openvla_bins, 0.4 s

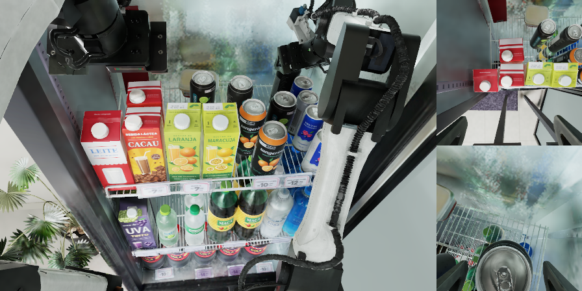R 197 -222 826, -28 1 96, 93 -24 27, 84. L -140 -113 439, -9 14 99, 99 -4 10, 94. Camera 654, 6 -62 -79

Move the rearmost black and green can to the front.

128 129 129 128 128 128 229 128 128 128 128 128 128 255
